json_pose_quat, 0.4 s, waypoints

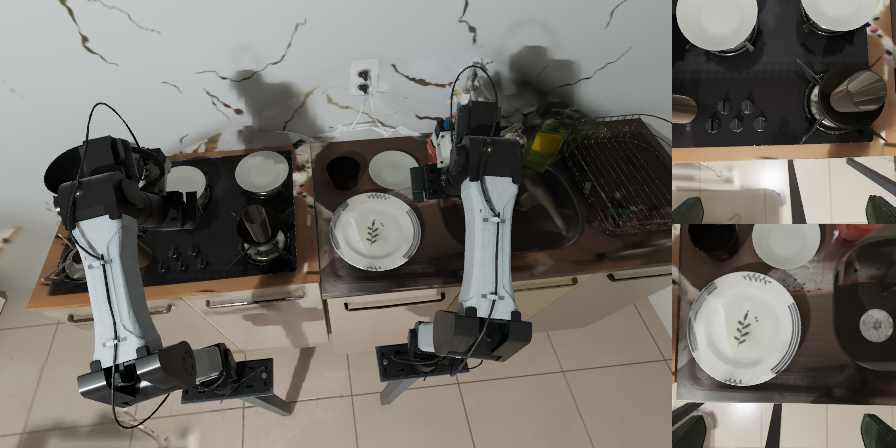R 276 -272 313, 47 1 -88, 0 -100 -1, 92. L 271 267 314, 48 -2 -88, -3 -100 1, 92. Camera -150 -34 902, 53 -3 -85, -10 -99 -3
{"right": {"position": [0.276, -0.272, 0.313], "rotation": [0.003, -0.970, 0.000, -0.244], "gripper": 0.092}, "left": {"position": [0.271, 0.267, 0.314], "rotation": [0.006, 0.969, -0.012, 0.245], "gripper": 0.092}}

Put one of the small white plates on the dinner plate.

{"right": {"position": [0.319, -0.284, 0.265], "rotation": [0.072, -0.966, 0.104, -0.227], "gripper": 0.032}}
